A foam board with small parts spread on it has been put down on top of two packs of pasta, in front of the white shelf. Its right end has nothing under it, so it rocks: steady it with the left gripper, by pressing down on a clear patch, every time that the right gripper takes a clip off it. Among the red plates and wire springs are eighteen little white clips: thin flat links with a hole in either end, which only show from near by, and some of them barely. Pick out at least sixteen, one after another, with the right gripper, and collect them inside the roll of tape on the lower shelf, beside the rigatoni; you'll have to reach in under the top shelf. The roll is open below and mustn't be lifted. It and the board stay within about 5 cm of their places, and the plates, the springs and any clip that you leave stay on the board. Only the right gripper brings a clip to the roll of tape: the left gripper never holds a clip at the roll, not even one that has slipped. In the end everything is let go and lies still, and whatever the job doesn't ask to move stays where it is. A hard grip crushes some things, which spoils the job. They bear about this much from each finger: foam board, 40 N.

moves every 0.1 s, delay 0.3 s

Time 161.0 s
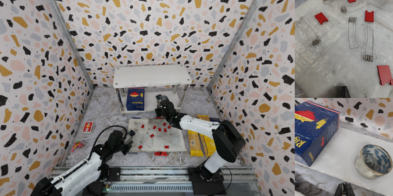C549 R520672389472546584592488537006 L475701329553570548567499426000

R524532541485512505500 L499502499
R519532532478510504500 L499502499
R515532524473508503500 L499502499
R508521514478506501500 L499502499
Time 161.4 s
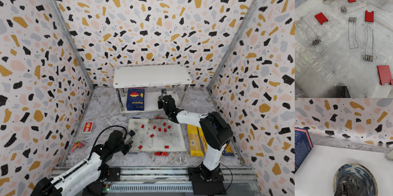C549 R528676410485539591598495518006 L475701329553570548567499426000

R503513505483504500500 L499502499
R504512497489503499500 L499502499
R505511496493503499500 L499502499
R506509498496503500500 L499502499
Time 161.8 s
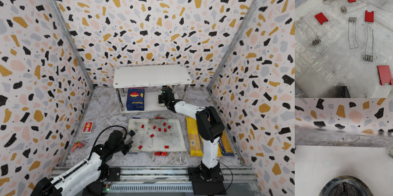C549 R530681418489555583599499513006 L475701329553570548567499426000

R505505501498503501500 L499502499
R504501503500502502500 L499502499
R502498504501502502500 L499502500
R501498503502502502500 L499502499
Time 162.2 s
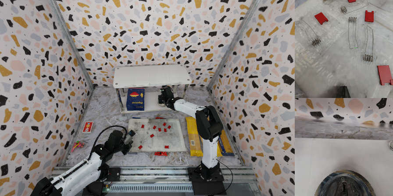C549 R531684416492563578599497513006 L475701329553570548567499426000

R501498503 L499502499
R501498503 L499502499
R501498503 L499502499
R502499502
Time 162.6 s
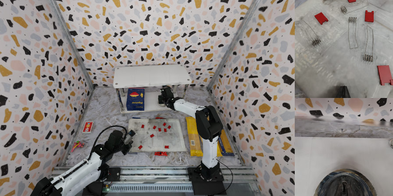C549 R531684416491563577599499512006 L475701329553570548567499426000

R502499501 L499502499
R502500501 L499502499
R503501500 L499502499
R503502500 L499502499
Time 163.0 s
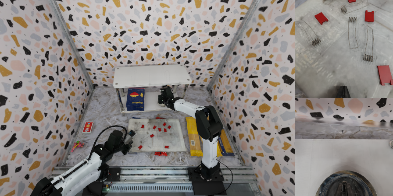C549 R530683417491562578599500512006 L475701329553570548567499426000

R502502499 L499502499
R501502499 L499502499
R501502498 L499502499
R500502498 L499502499
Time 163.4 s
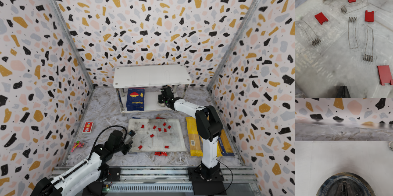C549 R531683417491561579599500511006 L475701329553570548567499426000

R506515488492500496500 L499502499500499500506
R512527478485500492500 L499502499
R505514489492499496514 L499502500
R497495504503500502506 L498502500
R492461513520499504500 L499502500
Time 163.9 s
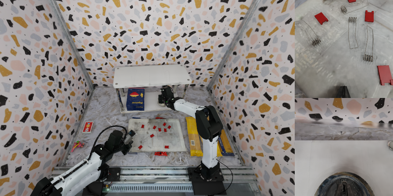C549 R531684417492562578599499511006 L475701329553570548567499426000

R490434517534498504500 L499502499
R505444496530497500500 L499502499
R519448477525497498500 L498502500
R528459456514495497507 L498502500
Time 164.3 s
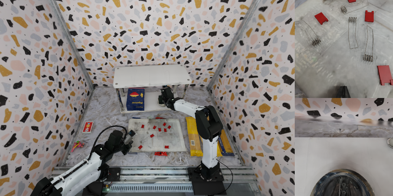C549 R532684417493558581599497510012 L475701329553570548567499426000

R532470446507493497507 L499502500
R537485435494492497500 L498494499
R544499427483492496500 L497487498
R547504423475492496500 L495476495500500500520
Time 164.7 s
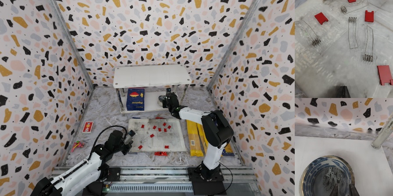C549 R539680407493549587599491513016 L475701329553570548567499426000

R548510417469491496500 L494465495500500500520
R546507417466490497500 L492455496502500499513
R544504417465489498500 L493445500506500497500
R541504418465489499500 L495438502511500494500
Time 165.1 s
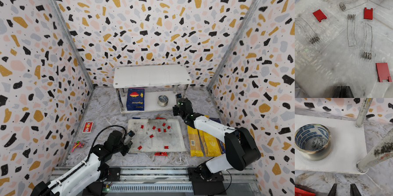C549 R555677387492559581598490517018 L473701326551573545568498426013

R538501420466488500500 L497434503514502491500
R532503428466488501500 L495440500515503490500
R528507434466489502500 L493446497515503490500
R521502452475492501500 L501454502516505490500
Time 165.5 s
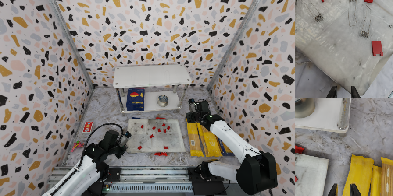C549 R576676364493582557598494521018 L465694319544581539570496429020

R517496467484494500500 L509458508517506491500
R506493479492495501500 L514460516518507491500
R499492487496495502500 L515457522520505490500
R494494490497495503500 L515455525521504490500
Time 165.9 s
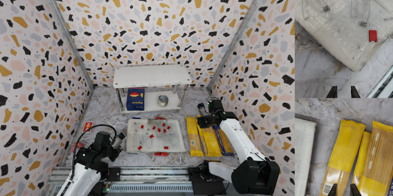C549 R587677352494593537597497523018 L460691314543582538573493431020

R493493492498496503500 L515455527522504490500
R493493493499496503500 L513459526521503491500
R493493494499497503500 L511469524518502493500
R494494495499497503500 L507478520513500495500
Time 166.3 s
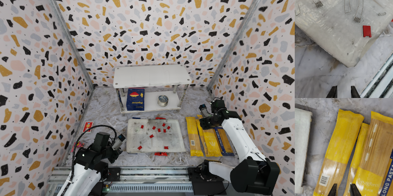C549 R589677350495594533597497525018 L461690313546581536570492429020

R496495496 L505484517510500496500
R497497498 L504487514508499497500
R499499499 L503491511506499498500
L502495507504500499500
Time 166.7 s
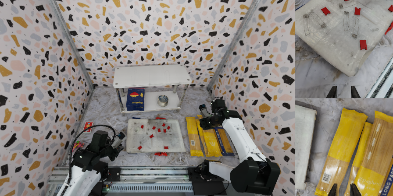C549 R588676349492595531596499527018 L463684316551575543568496427020

L500497505
L499500502
hold
hold
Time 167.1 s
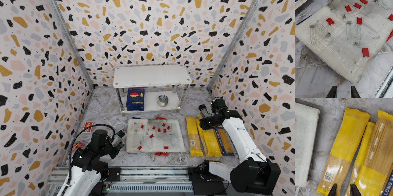C549 R587676348490595530596501528018 L464681319553571547568499427020

hold
hold
hold
hold
hold
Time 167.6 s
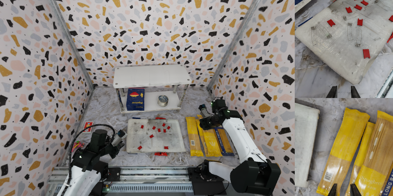C549 R588676348490595531596501528018 L464681319553570548568499427020

hold
hold
hold
hold
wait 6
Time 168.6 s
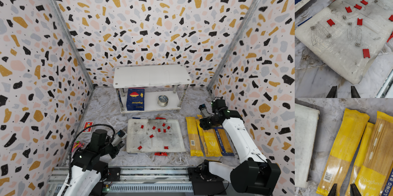C549 R588675348490595531596501528018 L464681319553570548568499426020

hold
hold
hold
hold
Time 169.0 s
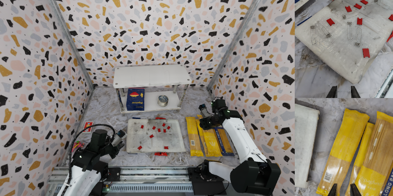C549 R588675348490595531596501528018 L464681319553571547568499426020

done
